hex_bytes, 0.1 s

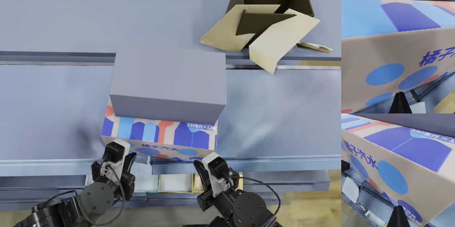R 114 652 160, -51 33 79, 84 -1 54, 0. L -45 667 181, 49 37 79, 87 -14 -47, 0. Camera 708, 7 91 41, 100 -7 0

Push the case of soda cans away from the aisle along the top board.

80E8238157CD800816FFF8127FE81E836809837FE8
